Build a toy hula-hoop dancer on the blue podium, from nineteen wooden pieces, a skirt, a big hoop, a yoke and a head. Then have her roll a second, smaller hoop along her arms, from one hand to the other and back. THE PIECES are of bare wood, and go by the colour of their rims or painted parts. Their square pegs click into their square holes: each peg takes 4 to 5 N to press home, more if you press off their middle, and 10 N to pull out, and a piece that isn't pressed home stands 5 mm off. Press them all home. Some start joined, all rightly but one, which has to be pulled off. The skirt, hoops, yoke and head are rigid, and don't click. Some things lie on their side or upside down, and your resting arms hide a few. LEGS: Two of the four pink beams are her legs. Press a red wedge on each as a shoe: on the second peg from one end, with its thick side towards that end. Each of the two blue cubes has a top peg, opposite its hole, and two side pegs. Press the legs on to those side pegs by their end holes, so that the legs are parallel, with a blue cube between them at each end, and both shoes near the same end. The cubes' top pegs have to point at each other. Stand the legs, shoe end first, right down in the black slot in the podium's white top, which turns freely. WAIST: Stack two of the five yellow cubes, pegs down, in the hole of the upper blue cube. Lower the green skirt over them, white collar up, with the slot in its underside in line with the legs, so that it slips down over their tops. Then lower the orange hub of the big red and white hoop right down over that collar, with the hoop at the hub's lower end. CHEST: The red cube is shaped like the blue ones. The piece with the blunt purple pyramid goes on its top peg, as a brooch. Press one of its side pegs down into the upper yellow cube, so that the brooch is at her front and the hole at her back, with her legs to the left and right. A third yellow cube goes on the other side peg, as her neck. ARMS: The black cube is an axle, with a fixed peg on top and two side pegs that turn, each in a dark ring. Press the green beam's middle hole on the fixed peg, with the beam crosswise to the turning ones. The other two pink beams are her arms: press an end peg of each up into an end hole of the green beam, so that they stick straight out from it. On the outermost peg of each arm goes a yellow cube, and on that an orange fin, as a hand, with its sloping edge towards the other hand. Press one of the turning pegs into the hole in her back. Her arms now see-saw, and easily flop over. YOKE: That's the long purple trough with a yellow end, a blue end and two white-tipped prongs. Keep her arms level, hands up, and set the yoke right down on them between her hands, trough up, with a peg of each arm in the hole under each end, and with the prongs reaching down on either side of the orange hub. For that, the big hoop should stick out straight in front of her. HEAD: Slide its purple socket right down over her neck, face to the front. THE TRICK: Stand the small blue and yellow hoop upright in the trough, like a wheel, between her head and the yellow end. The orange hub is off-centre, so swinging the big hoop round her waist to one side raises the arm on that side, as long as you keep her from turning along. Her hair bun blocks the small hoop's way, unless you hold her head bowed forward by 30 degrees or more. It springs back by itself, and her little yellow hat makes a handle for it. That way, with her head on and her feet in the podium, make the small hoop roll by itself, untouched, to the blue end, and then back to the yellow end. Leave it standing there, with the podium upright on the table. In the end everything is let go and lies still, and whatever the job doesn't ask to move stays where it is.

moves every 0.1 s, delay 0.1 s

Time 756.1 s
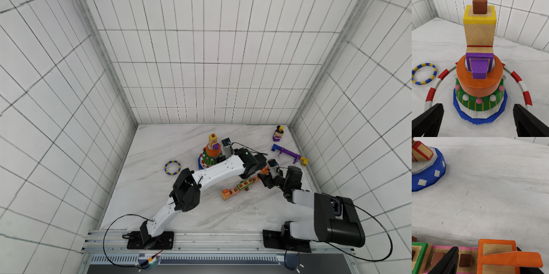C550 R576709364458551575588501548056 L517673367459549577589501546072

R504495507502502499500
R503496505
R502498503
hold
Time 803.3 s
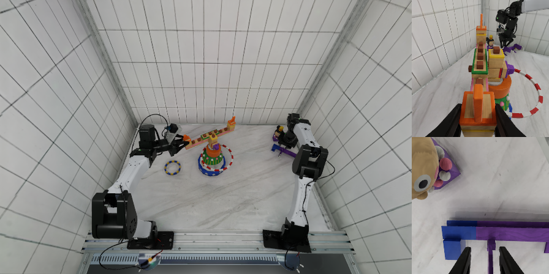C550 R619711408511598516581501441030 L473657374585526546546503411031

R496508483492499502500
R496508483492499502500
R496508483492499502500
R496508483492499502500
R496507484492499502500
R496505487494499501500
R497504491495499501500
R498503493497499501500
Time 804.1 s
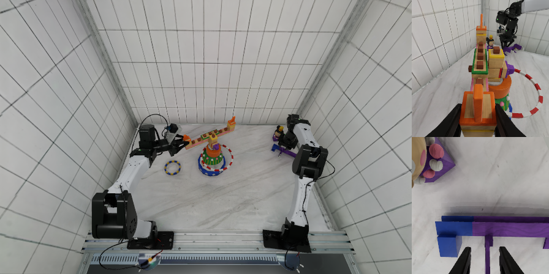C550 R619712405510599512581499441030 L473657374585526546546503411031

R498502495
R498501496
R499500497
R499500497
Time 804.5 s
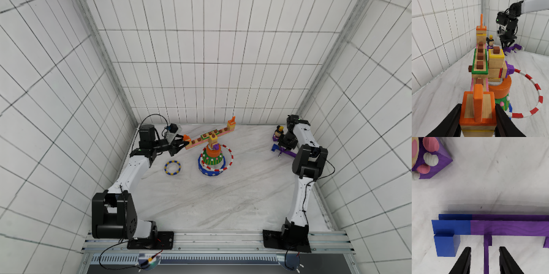C550 R619713405510599511581498442030 L473657374585526546546503411031

R499500497
R498500497
R498500497
R498500497
R498500497
R499500497
R499499497
R498500497
R497499498499499500470
R496499498499499500470
R496499499499499500489
R496499498
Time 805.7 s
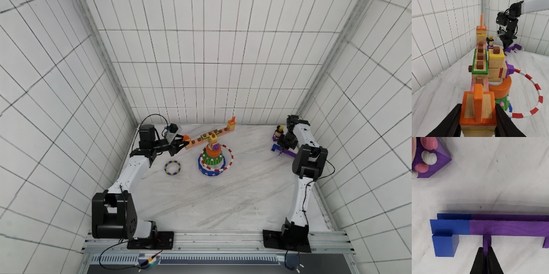C550 R619713404510599511581498442003 L473657374585526546546503411031

R497499498
R497499498
R496498498
R496499498
R496499498
R496499498
R496499498
R496499498
R496499498
R497499498
R498499498
R498499498
R498499498
R498499498
R498499498
R498499498
R498499498
R499499498
R499499499
R499499499
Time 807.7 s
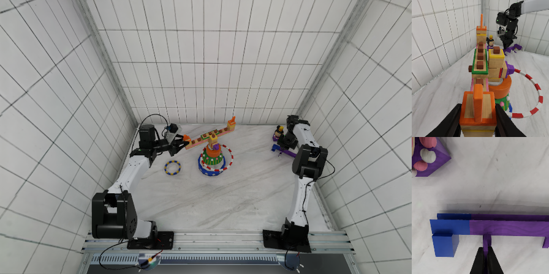C550 R619713404510599510581498442004 L473657374585526546546503411031

R498492499
R498485500
R498475500
R499467503
R497466500502499500497
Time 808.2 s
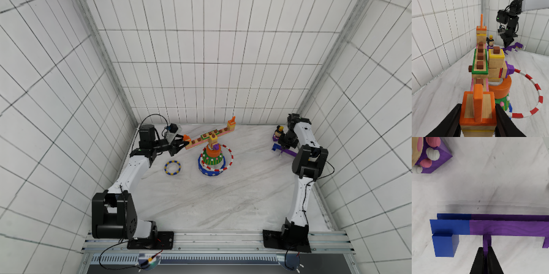C550 R619708404510599509581497442004 L473657374585526546546503411031

R494468496
R489471491502497499497
R485467491504495498497
R479461490508493497497
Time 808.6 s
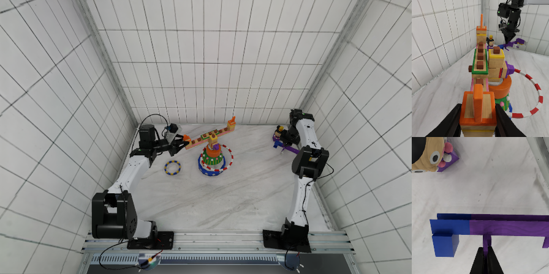C550 R617702402509599508582497443004 L473657374585526546546503411031

R476448494513492495497
R473440495518490494497
R472439498521489493497
R469441499523487492497
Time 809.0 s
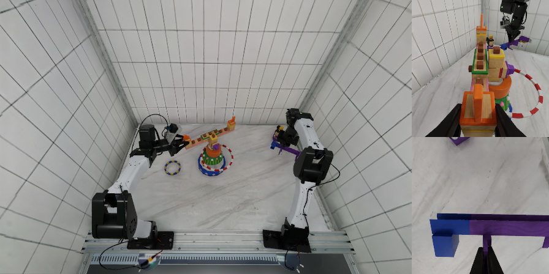C550 R608693395510599512587497450004 L473657374585526546546503411031

R466443500524486491497
R463443501526485491497
R461441501527485492497
R461440502529485493497
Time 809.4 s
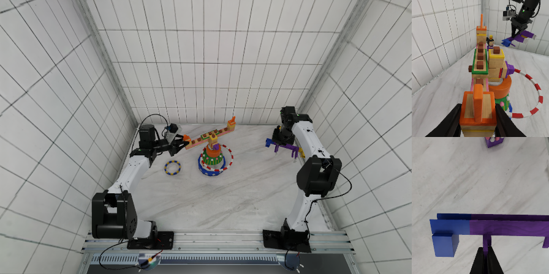C550 R597681391512596526592499462004 L473657374585526546546503411031

R461439503530486493497
R460440503530486494497
R459441504531486495497
R458442504531486496497
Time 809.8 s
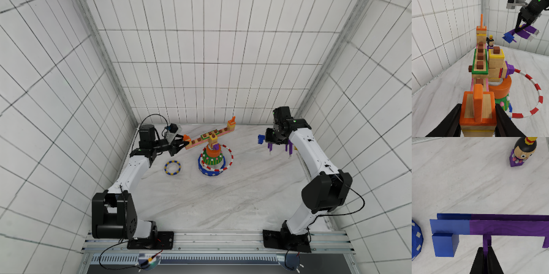C550 R583669387510588546598500479004 L473657374585526546546503411031

R458442503532487497497
R456440504533487498497
R456440504534488499497
R458441506533489501497
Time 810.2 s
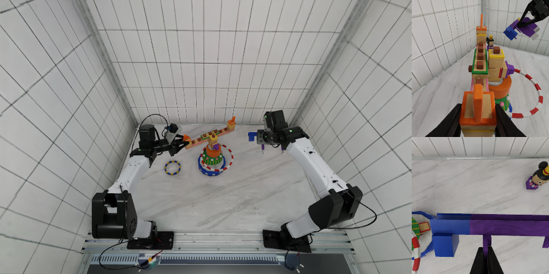C550 R566657384502575566600498498004 L473657374585526546546503411031

R461443506532491503497
R469448507528493504497
R469448506528494505497
R467447504529493506497
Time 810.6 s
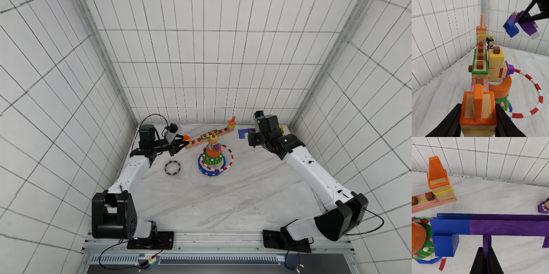C550 R553650382493561579599497511004 L473657374585526546546503411031

R471449503527494506497
R468447502527494507497
R466444502528494509497
R474449502525496509497
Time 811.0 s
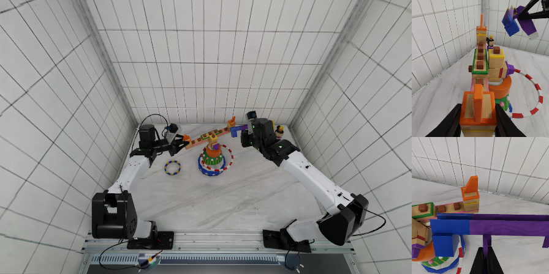C550 R542646382485549586598495520004 L473657374585526546546503411031

R472450500525495510497
R471448500526495511497
R465447497528494512497
R462446496528493513497
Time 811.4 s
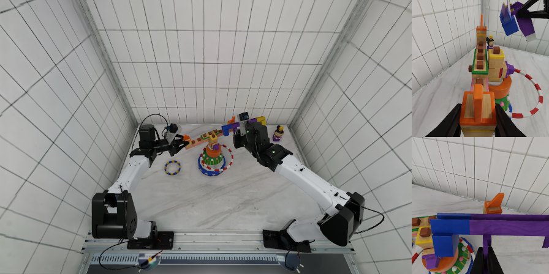C550 R532643381477538590596495527004 L473657374585526546546503411031

R465448498527495514497
R468450499525496515497
R469456501523496514497
R470462500521496514497
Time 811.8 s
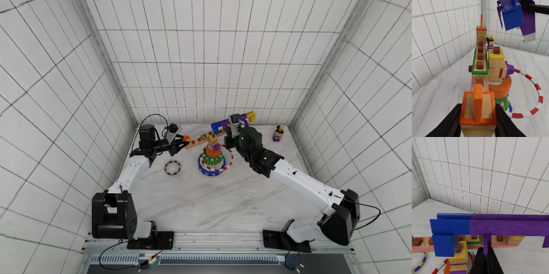C550 R520637379467521592594495535004 L473657374585526546546503411031

R472464500520497514497
R474465498519497514497
R476465498519497514497
R477466498518497514497
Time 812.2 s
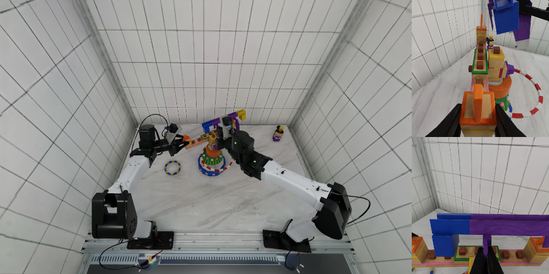C550 R511636379462511592592496539004 L473657374585526546546503411031

R477469498517497514497
R477472498517497514497
R480476498515497514497
R484480498514498513497
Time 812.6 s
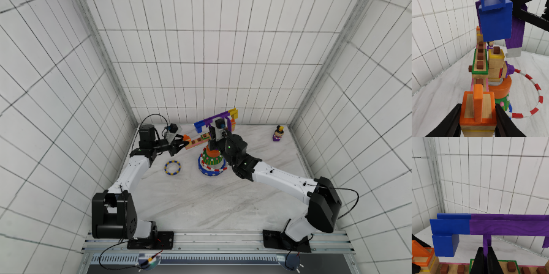C550 R502636380458501591590497542004 L473657374585526546546503411031

R488482498513498513497
R490484497512499512497
R492487497511499512497
R495488497510499511497
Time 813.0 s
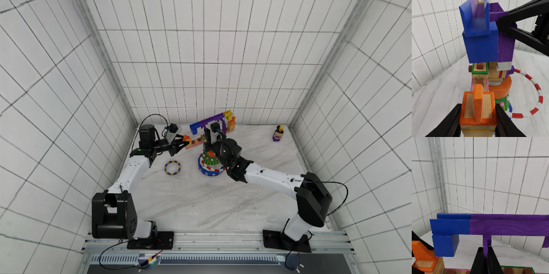C550 R496641381456495589590498544004 L473657374585526546546503411031

R499485496510500510497
R501483496509500510497
R502481496509500510497
R502482496508500509497
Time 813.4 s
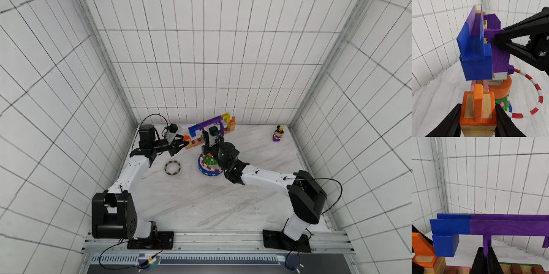C550 R495645381455493589589498545004 L473657374585526546546503411031

R502485496508500508497
R501486496507500508497
R501486496507500508497
R502486497507500508497
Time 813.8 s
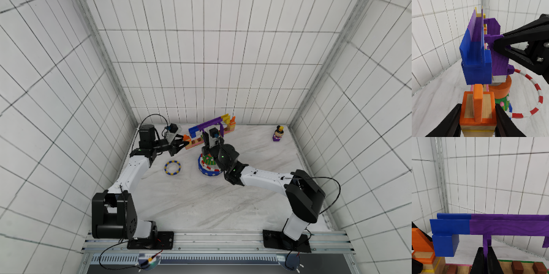C550 R495647381455492589589499545004 L473657374585526546546503411031

R502483496507500508497
R502481496507500508497
R502478496507500508497
R502478496507500508497
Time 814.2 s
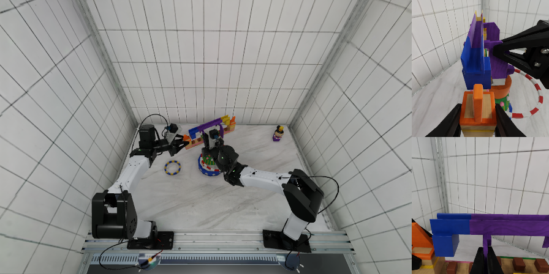C550 R495649381455491589589499545004 L473657374585526546546503411031

R502479496507500508497
R502479496506500508497
R502480496506500507497
R502480497506500507497
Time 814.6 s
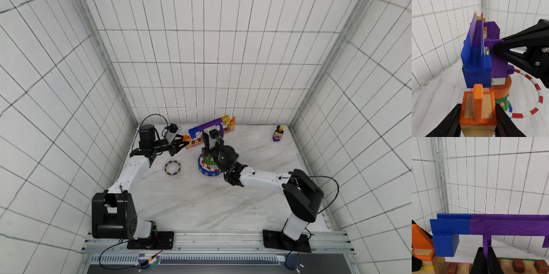C550 R495648381455491589589499545004 L473657374585526546546503411031

R502480497506500507497
R502480497506500507497
R502480496506500507497
R502480496506500507497
R502481497506500507497
R502482497506500506497
R502483497505500506497
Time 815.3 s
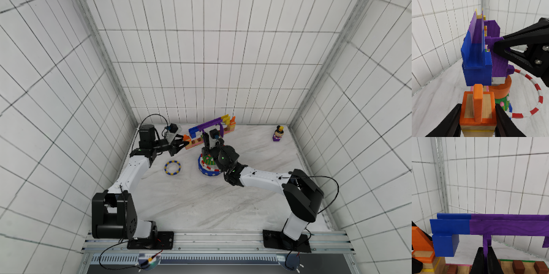C550 R495648381455489589589500545004 L473657374585526546546503411031

R501484497505500506497
R501484497505500506497
R502484497505500506497
R502484497505500505497
R501485497505500505497
R501485497505500505497
R501485497505500505497
R501485497504500506497
R502485497504500506497
R502485497504500506497
R502492497503500505497
R502498498503501504497
R502502498502501504497
R501498499503501504497
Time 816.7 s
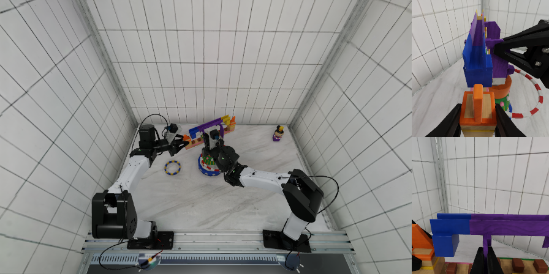C550 R495649381456490589590499544004 L473657374585526546546503411031

R501495498503501505497
R501492498504500506497
R502491497505500507497
R502493498505500507497
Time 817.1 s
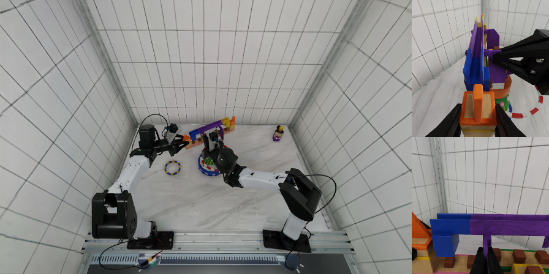C550 R495653381456492590590498544004 L473657374585526546546503411031

R501493498505500507497
R501491498505500507497
R502488498505500507497
R502486498505500507497
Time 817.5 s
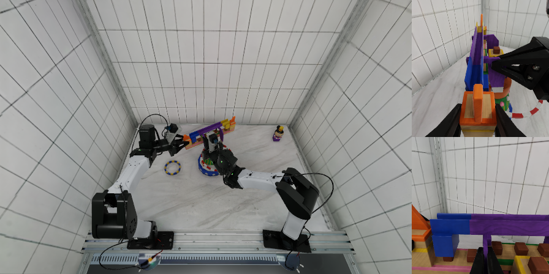C550 R495656381456492590590498544004 L473657374585526546546503411031

R502486498505500506497
R501486498504500506497
R502486498504500506497
R502486498504500506497
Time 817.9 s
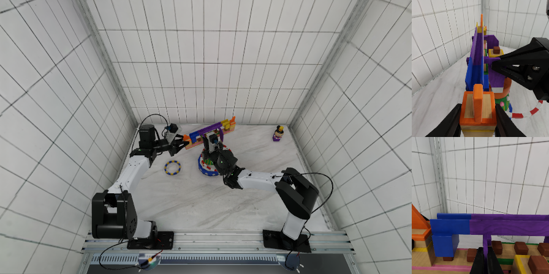C550 R495656381456491589590498544004 L473657374585526546546503411031

R501486498504500506497
R501486498504500506497
R501486498504500506497
R502486498504500506497
R501486498504500506497
R501487498504500506497
R501489498503500505497
R501489498503500505497
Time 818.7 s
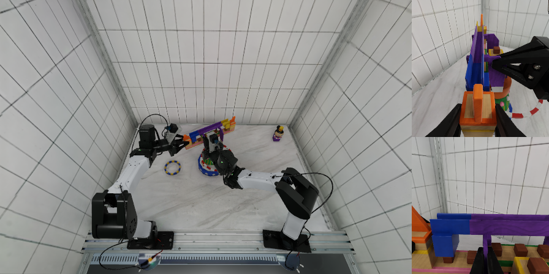C550 R495655381456490589590499544004 L473657374585526546546503411031

R501490498503500504497
R501490498503500504497
R501490498503500504497
R501490498503500504497
R501490498503500504497
R501491498503500504497
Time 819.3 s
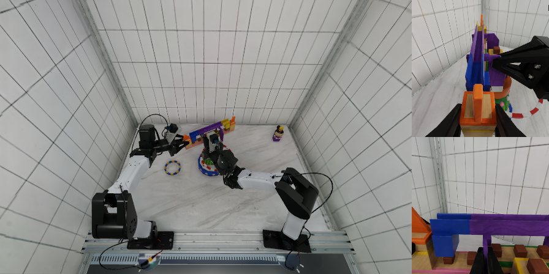C550 R495655381456489589590500544004 L473657374585526546546503411031

R501493499502500503497
R501496499
R500498500
hold
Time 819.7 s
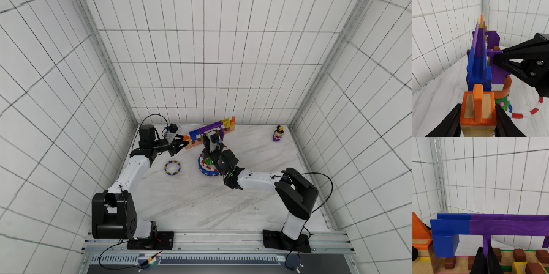C550 R495653381457486589590501544004 L473657374585526546546503411031

hold
R500500499
hold
R499501499
hold
R499501500
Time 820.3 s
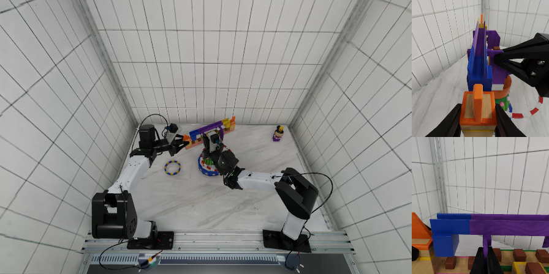C550 R495653381457486589590501544004 L473657374585526546546503411031

R499502500
R500503500
R500504500
R501509501
R502514502
R502517503
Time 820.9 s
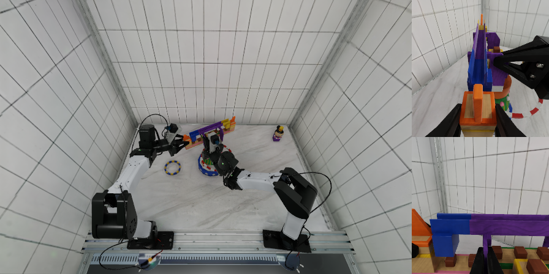C550 R495655380457486589590501544004 L473657374585526546546503411031

R501518503
R501513502
R501505502
R502502502
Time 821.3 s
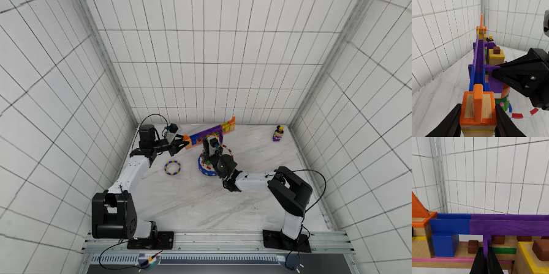C550 R495660381457487589590501544004 L473657374585526545546503411031

R502505502
R501516502498500499497
R501526503495500496497
R501534504492500493497
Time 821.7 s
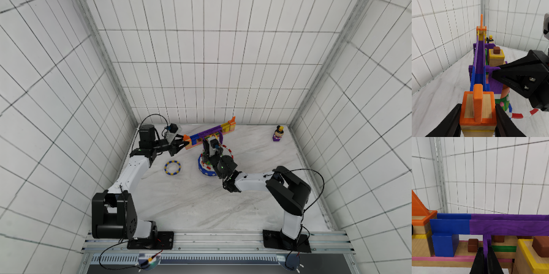C550 R495661381457485589590502544004 L473657374585526545546503411031

R501544504489501490497
R501532503492500492497
R501520503495500494497
R501510503497500497497
R501499502499500499497
R501500502
R501500503
R502500503
R502500503
R501500502
R501500502
R501500502
R502500503
R502500503
R501500502
hold
R499500500499499499517 L500501500500500500540
R498500499499499499517 L499501500500500501540
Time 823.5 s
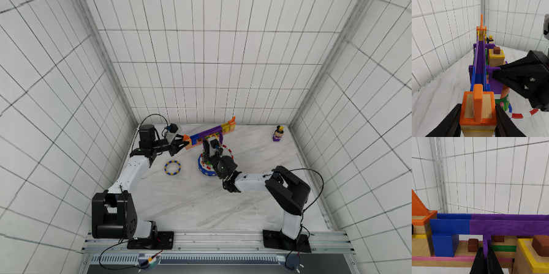C550 R495661380457484589590502544005 L473657374585525545546503411034

R499496498499499499513 L497500498500500500537
R501490498 L495500496499500500505
R503483497 L490498493
R504474495 L486497491
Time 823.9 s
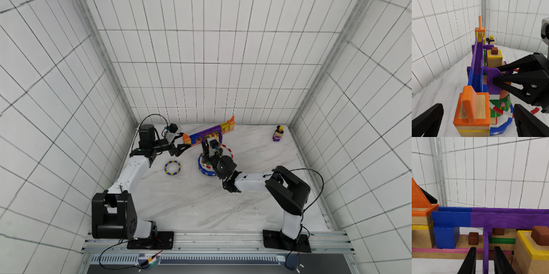C550 R495663381457487589590500544019 L473656375585525547547505412073

R506467495 L484497488
R507464496502501502500 L486498485497503499500
R509463499501501501527 L489498484497504499500
R511463503501502501527 L491497485497504498500
